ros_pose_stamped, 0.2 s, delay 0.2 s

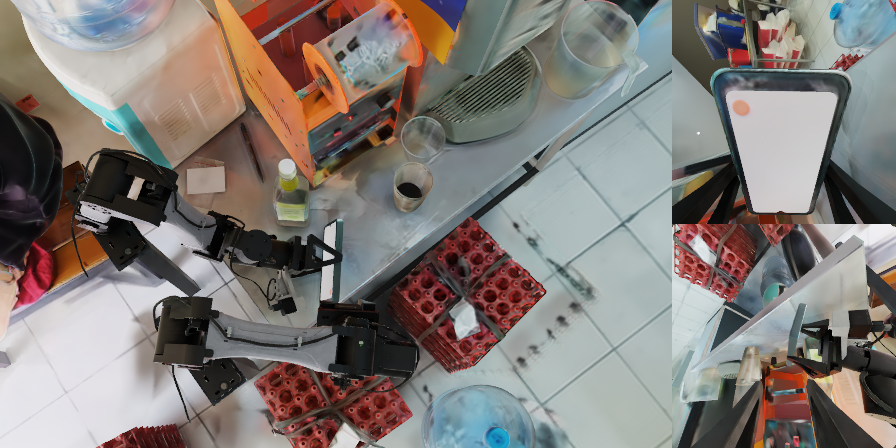R 268 -293 166, 32 45 -83, -76 64 5, 49. L 305 -193 60, 70 -63 -34, -26 23 -94, 83. Camera 151 -415 1358, 16 21 -97, 79 -61 0
right_pose: {position: {x: 0.2677, y: -0.2929, z: 0.1665}, orientation: {x: -0.397, y: 0.871, z: 0.143, w: 0.250}}
right_gripper: {position: 0.0489}
left_pose: {position: {x: 0.3053, y: -0.1929, z: 0.0600}, orientation: {x: -0.333, y: 0.749, z: -0.524, w: 0.232}}
left_gripper: {position: 0.0827}

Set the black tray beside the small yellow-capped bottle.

right_pose: {position: {x: 0.2692, y: -0.2779, z: 0.1666}, orientation: {x: -0.370, y: 0.874, z: 0.179, w: 0.259}}
right_gripper: {position: 0.0478}
left_pose: {position: {x: 0.3174, y: -0.1953, z: 0.0950}, orientation: {x: -0.308, y: 0.687, z: -0.599, w: 0.273}}
left_gripper: {position: 0.0702}
